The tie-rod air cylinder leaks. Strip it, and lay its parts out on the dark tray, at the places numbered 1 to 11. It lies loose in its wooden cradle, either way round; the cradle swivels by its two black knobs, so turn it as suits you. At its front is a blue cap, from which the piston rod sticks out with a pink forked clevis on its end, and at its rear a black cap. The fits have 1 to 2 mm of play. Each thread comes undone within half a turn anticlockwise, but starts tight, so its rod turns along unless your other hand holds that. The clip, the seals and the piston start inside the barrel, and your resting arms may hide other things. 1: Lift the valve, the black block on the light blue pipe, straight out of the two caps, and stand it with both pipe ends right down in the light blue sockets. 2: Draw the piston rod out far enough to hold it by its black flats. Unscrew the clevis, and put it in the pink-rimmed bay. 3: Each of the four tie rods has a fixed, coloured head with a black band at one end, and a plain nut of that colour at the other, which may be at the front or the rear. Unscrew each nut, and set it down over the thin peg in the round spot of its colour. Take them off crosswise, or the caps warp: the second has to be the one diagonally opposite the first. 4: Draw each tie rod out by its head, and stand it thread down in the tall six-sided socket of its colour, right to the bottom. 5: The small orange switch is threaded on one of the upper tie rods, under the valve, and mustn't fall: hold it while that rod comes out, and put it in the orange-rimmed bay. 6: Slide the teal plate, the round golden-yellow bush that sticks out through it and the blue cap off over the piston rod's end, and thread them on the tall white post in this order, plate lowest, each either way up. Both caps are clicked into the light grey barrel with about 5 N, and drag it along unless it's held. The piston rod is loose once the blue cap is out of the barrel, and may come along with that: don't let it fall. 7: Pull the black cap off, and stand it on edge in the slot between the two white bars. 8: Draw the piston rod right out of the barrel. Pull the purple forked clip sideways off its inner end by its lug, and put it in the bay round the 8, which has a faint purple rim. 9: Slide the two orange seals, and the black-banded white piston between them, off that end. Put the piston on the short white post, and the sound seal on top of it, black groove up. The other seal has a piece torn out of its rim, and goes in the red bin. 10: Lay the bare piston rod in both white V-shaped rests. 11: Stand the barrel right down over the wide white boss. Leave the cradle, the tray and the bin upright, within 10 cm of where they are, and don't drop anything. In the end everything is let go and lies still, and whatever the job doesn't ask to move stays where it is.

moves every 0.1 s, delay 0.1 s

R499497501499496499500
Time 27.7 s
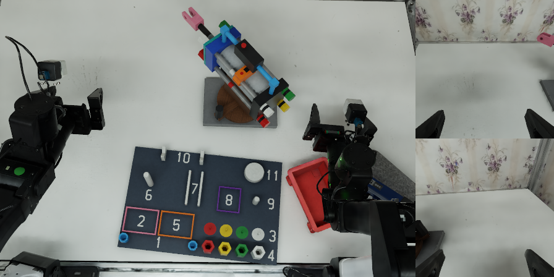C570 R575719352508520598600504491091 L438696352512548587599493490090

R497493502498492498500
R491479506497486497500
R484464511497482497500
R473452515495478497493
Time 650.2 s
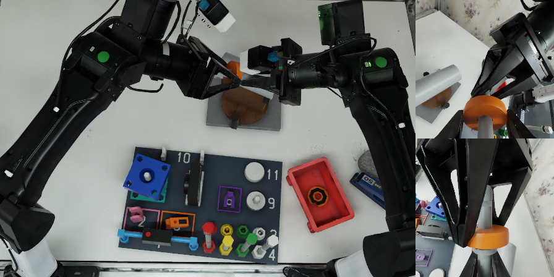C570 R519670344417552519505473596014 L514665343586551506534452419046

R502501501 L486485498
R502501501 L487485498
R502501501 L487485497
R502501501 L487485497
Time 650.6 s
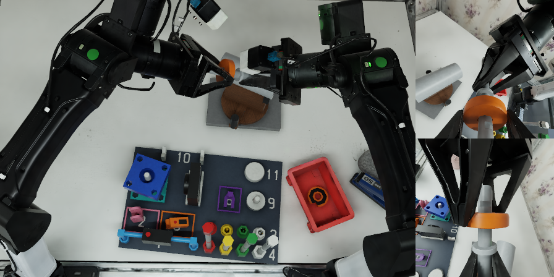C570 R519670344417552519505473596014 L511663343586551506534452419046

R502501500 L486485497
R502501500 L486485497
R502501500 L486485497
L490487497
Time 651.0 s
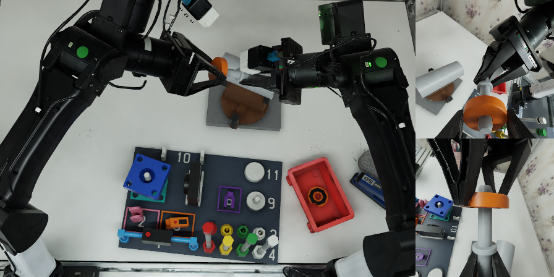C570 R519670344417552520506472596014 L508661343586551506535452419046

L491486497
L491486497
L491486497
L490487498
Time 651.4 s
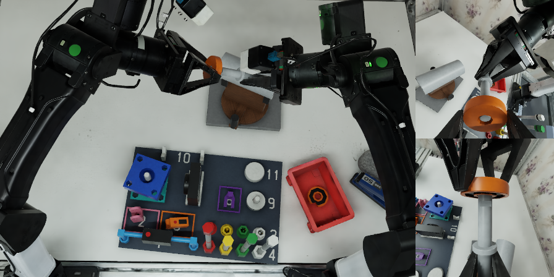C570 R519670345417553520506473596014 L506660343585552507535452419046

L489488498
L490488498
L492489499
R497499497 L497488499504501499490
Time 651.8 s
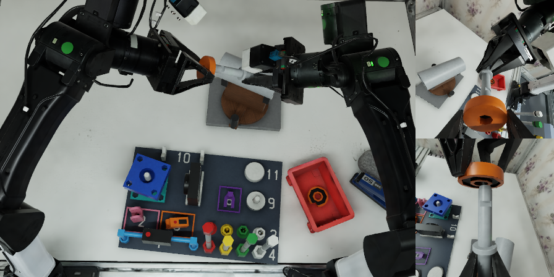C570 R520670345418553521507473596014 L503660343585553506536451420046

R496499497 L499485500505501498490
R497499497 L500484502506501497490
R498499498 L500484503506501497490
R498500498 L501487503505501497490
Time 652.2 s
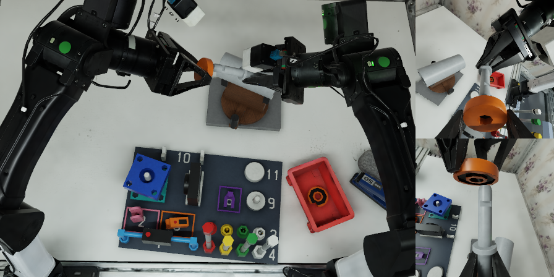C570 R520670345418553521507473596014 L502660342584553505536451420046

R498500498 L501491503504501498490
R498499498 L501496502
R498499498 L501499502
R499500498 L501500502
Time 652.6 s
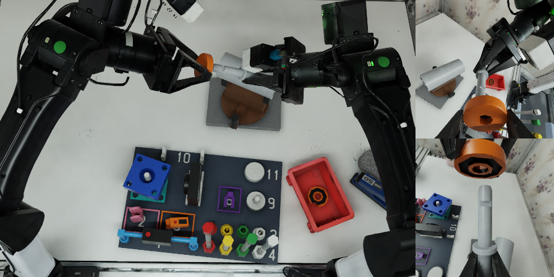C570 R520670345418553521507473596014 L502657342586551506534453418046

L501501502
hold
hold
hold
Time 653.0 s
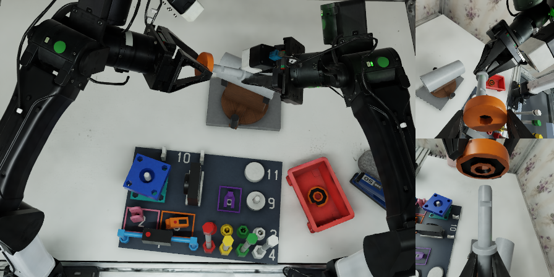C570 R520670345418553521507473596014 L502657342586551507534454418046

L500502501
L500502501
L500502501
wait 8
L491503499
L481504497
R497504498495500499490 L470510493
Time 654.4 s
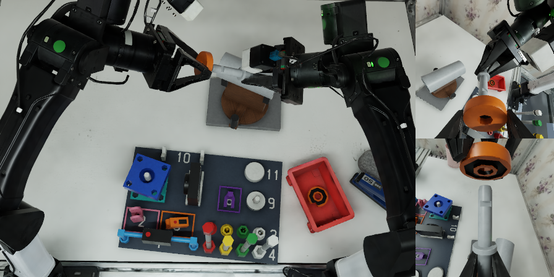C570 R520670345417553521507473596014 L502657343586551507534454418046

R495508497490499497490 L463514486
R488520494485499495490 L464510479
R482532494481499493490 L467504477503502499490
R485532496483500493490 L479499480503503498490
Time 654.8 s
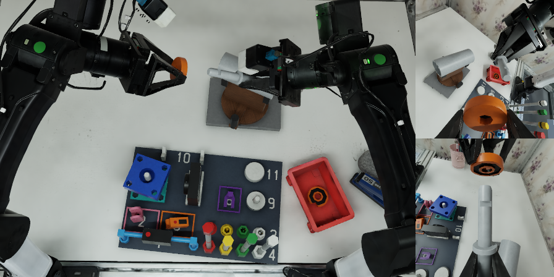C570 R517671343418555515504479598014 L490663343585552508537453420046

R486538497484502491490 L490498484502503499490
R486541498485503490490 L498497488
R482547496484503490490 L500499489
R486541500487503491490 L499499489
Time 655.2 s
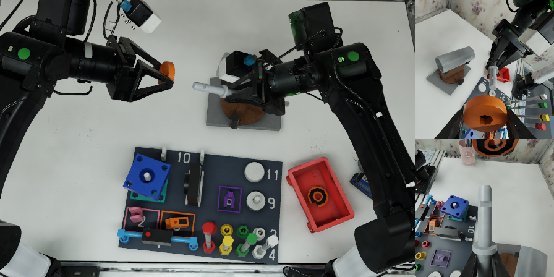C570 R511679339420560505501493600014 L486663342586551508535455418046

R486542503488503491490 L499499489
R485542503490504491490 L499499490
R480547500489503490490 L500497493
R485540501491503491490 L500498496
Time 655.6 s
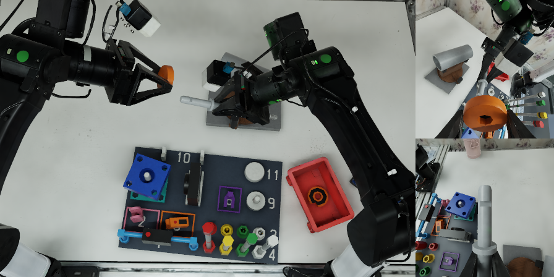C570 R506689337424564497500505600014 L486663340586551507534454418046

R485540502491503491490
R484541502491504490490
R480547499489503489490
R484541500491502490490
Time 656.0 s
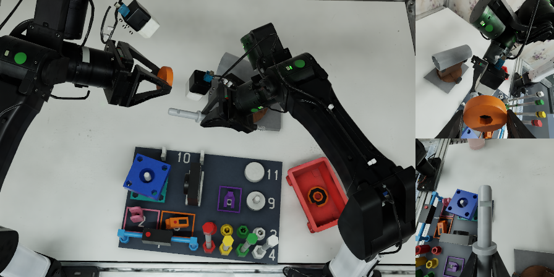C570 R500698334427568491500514599014 L486663339586551507534454418046

R486542500491503489490
R486543500491503488490
R481548497490503487490
R485540498492502489490
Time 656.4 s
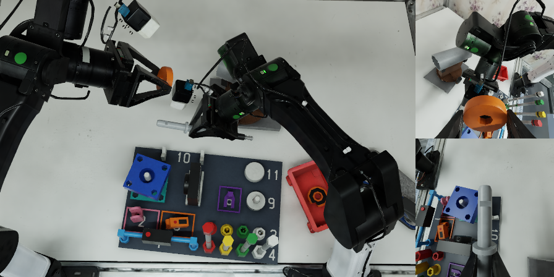C570 R494708332433572483501523597014 L486663339586551507534454418046

R486537500493503488490
R489531503494503488490
R489532504494503488490
R490532501493502488490
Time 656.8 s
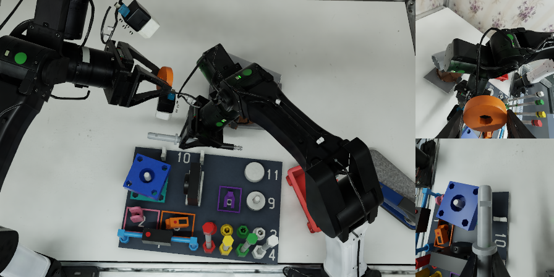C570 R489718330439575477503531595014 L486663339586551507534454418046

R494528499493502489490
R497524501494502489490
R500521502495502490490
R501521502496502490490
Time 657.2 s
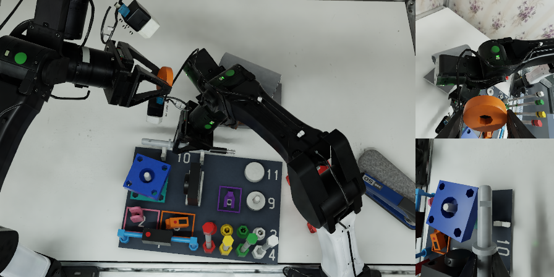C570 R486723330443578472504536593014 L486663339586551507534454418046

R502521501495502490490
R502521500495501490490
R501521501496501491490
R502521500496501491490
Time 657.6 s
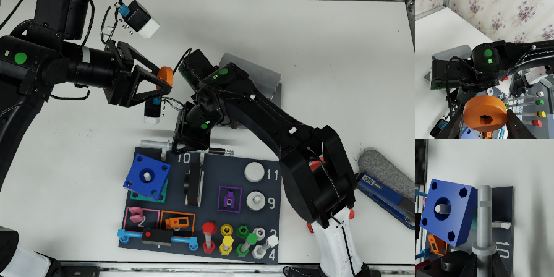C570 R485726330446579470506539592014 L486663339586551507534454418046

R503517500497501492490
R503515501498501493490
R503512501498501494490
R503512502498501494490
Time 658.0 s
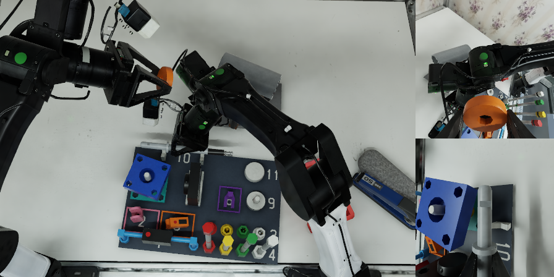C570 R485728330448580469507540591014 L486663339586551507534454418046

R503512502498501494490
R503512502498501494490
R503511500499501495490
R503507499499501496490
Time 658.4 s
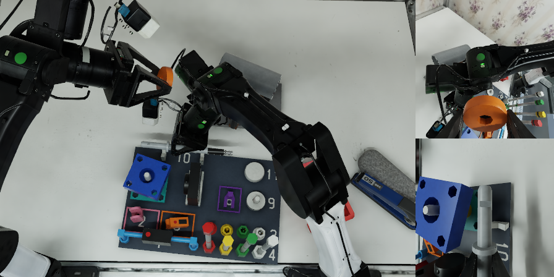C570 R485730330450581468508541591014 L486663339586551507534454418046

R501502500
hold
hold
hold
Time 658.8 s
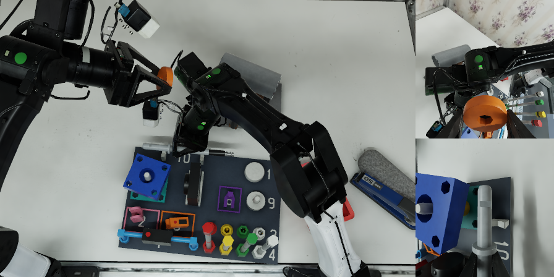C570 R486731330452582468510541590014 L486663339586551507534454418046

hold
R500506501501499500490
R501512501501499499490
R501517501501499498490
R502518500501499497490
R502517499
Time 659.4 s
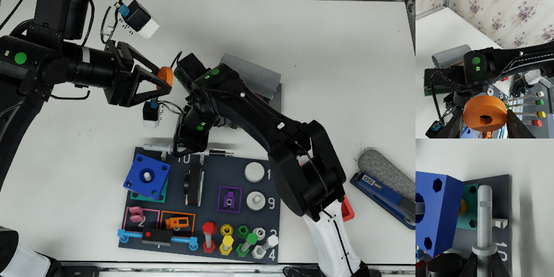C570 R486733330454583468511541590014 L486663339586551507534454418046

R502513499
R502509498
R502507498
R502509498
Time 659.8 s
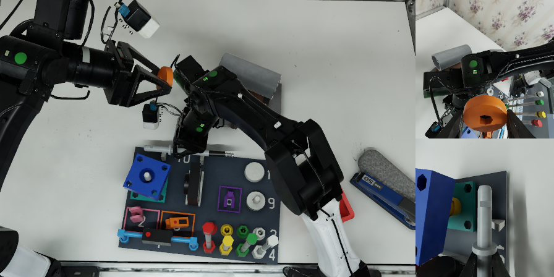C570 R486735331455583468511540591014 L486663339586551507534454418046

R503512497
R503512497
R503514497
R502514498
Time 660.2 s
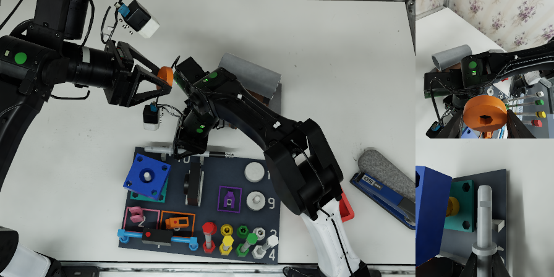C570 R486737330455583468511540591014 L486663339586551507534454418046

R502512498
R502510498
R502507498
R502506498
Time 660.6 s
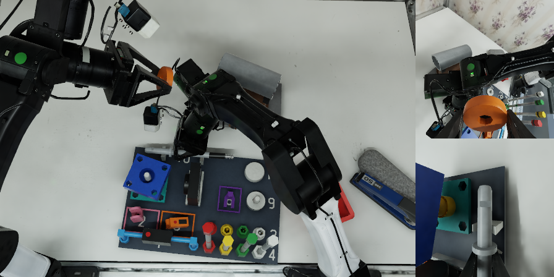C570 R486739330455584468511541591014 L486663339586551507534454418046

R502506498
R502506498
R502506498
R502505499
R502505499
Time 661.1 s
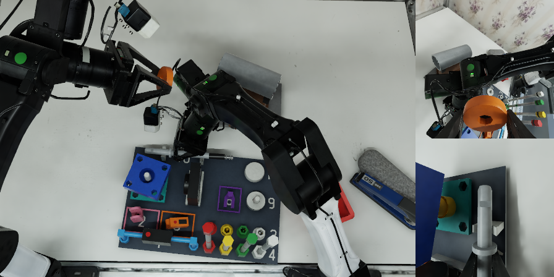C570 R486739330454583468511541590014 L486663339586551507534454418046

R502504499
R502504499
R502504499500499499529 L502497498505503498490
R502504499500499498529 L504493496509506496490
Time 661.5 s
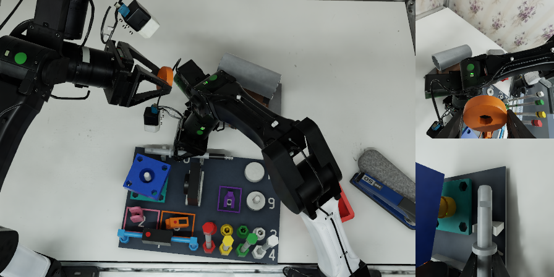C570 R486739330454583468511541590016 L486663339586551507534454418046

R504495504500499498524 L510482489515510494490
R504483509 L515468482521514491490
R502472513 L521457475524516489490
R502464516 L523452471525517489490
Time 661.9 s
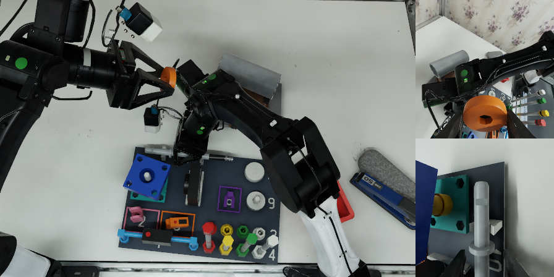C570 R486739331456584468511540591042 L488659337588547507526462411046

R504470511499504504500 L523453472525517489490
R505478507497508506500 L521454475525517489490
R505478500494514510500 L516462482524516489490
R499464500495519515500 L511469486523514490490
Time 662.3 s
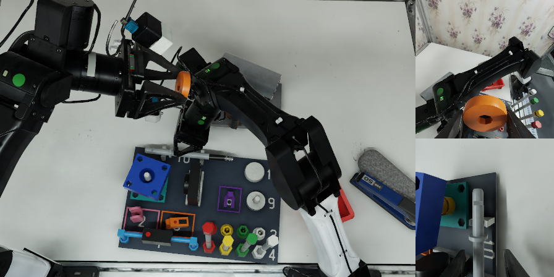C570 R488735334455583468513541590042 L495648329593537501509480402046

R493446502497522520500 L506478491517510492490
R488435505499523523500 L503484493512507494490
R489432503497523524500 L502488494507505496490
R491433501495523524500 L501491494505504497490
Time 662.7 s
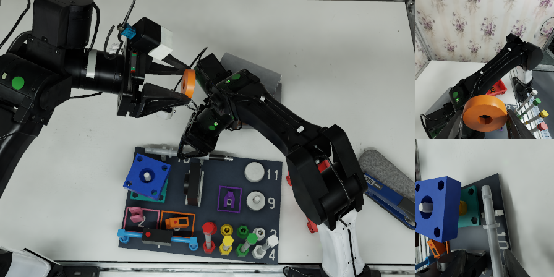C570 R489728331441576475526548584042 L497644328595531498500493400046

R494432500494523523506 L501493495504503498490
R496430500493522523506 L501493496503502498490
R495441503495516519500 L501494496503502499490
R497440503495515519506 L501495497
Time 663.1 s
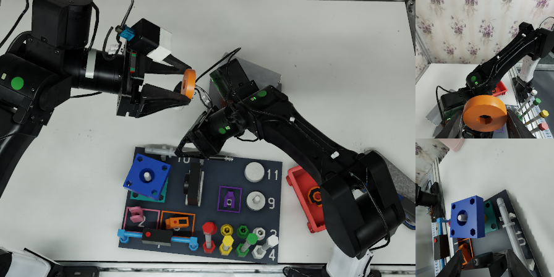C570 R490714328425565486535557574047 L497643327595530497498495400046

R500441501494515519506 L501496498
R503447498495513516500 L500497499
R505439499495513518509
R506435500496514519509
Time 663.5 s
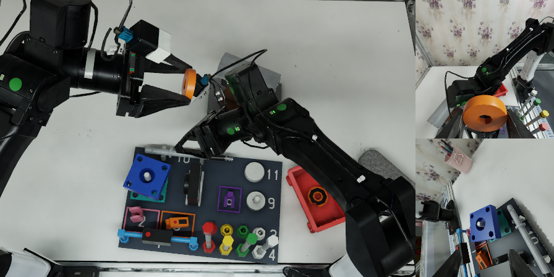C570 R491704327417555494538566565054 L497641326596529496497498400046

R507443499495512517506 L500502500
R509440498495512518508 L500502500
R509438498495512519507 L500502501
R510445498495511517500
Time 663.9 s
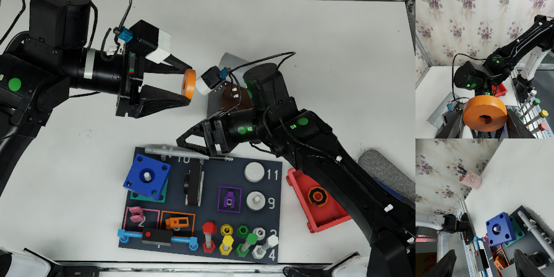C570 R494692325410544502538574555066 L497641326596529496497498400046

R511440498496512518500
R513438498495512520500
R512446498496510517500
R514442498496511519500
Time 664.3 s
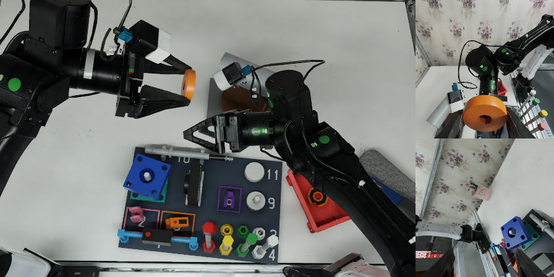C570 R497682324407534510535582545067 L497641326596529496497497400046

R515439497496512521500
R514449497497510518500
R515444497498511520500
R515442498497512521500
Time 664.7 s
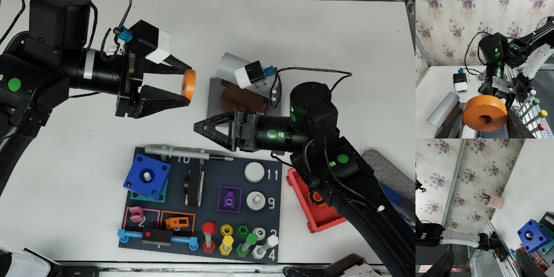C570 R501670322404520519526590534067 L497641326596529496497497400046

R516442497496514524500
R515441496497514525500
R512449497500511521500
R510452498500511521500
